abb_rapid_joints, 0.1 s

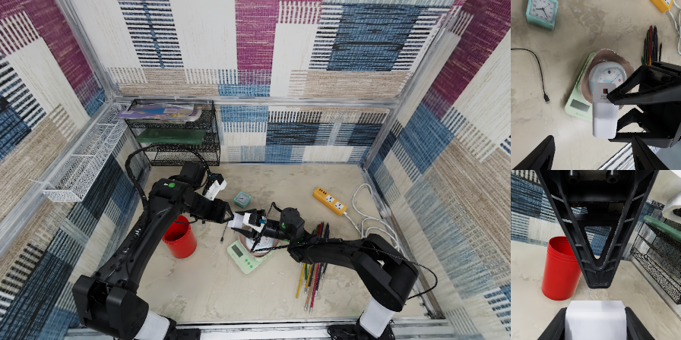R joints 43 103 50 50 -32 -22, 306 92 203, 28 96 -4, 91 -25 35, 50. L joints -16 89 89 -68 26 -2, 309 139 232, 19 -52 -83, -39 -82 42, 67. Camera -70 57 872, 67 -4 -74, -3 -100 2
T_ROB_R: MoveAbsJ [42.8,103.0,50.5,50.3,-31.6,-21.7], vmax, fine, tool0;
T_ROB_R: g_MoveTo 49.6;
T_ROB_L: MoveAbsJ [-16.5,88.6,89.2,-68.4,26.2,-1.5], vmax, fine, tool0;
T_ROB_L: g_MoveTo 66.6;

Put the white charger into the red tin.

T_ROB_R: MoveAbsJ [43.0,103.8,51.2,51.1,-32.6,-22.0], vmax, fine, tool0;
T_ROB_R: g_MoveTo 7.5;
T_ROB_L: MoveAbsJ [-16.1,86.8,89.8,-71.2,27.2,-1.4], vmax, fine, tool0;
T_ROB_L: g_MoveTo 65.3;
